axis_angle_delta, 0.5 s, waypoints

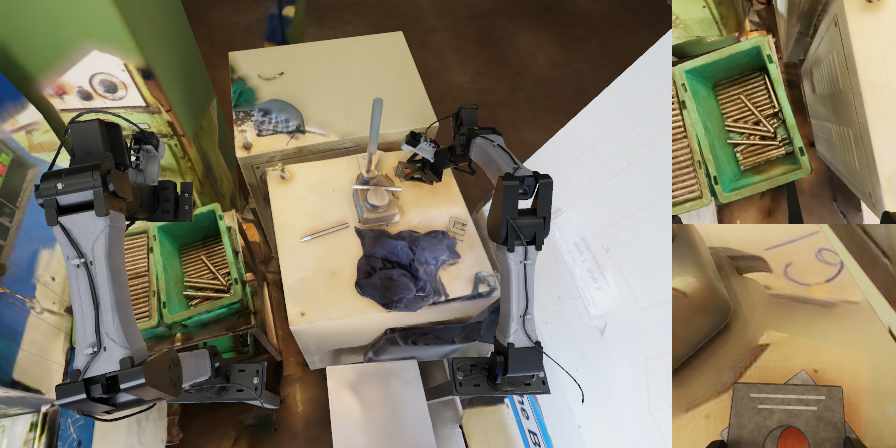R 541 -169 29, 19 70 -69, 96 -27 0, 54. L 276 353 303, 45 -1 -89, -1 -100 1, 92. Camera -89 45 908, 46 0 -89, -2 -100 -1

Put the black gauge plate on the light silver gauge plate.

right position: -0.6 0.4 -1.4; rotation: 0.15 0.97 -0.17 3.6; gripper: 7.2
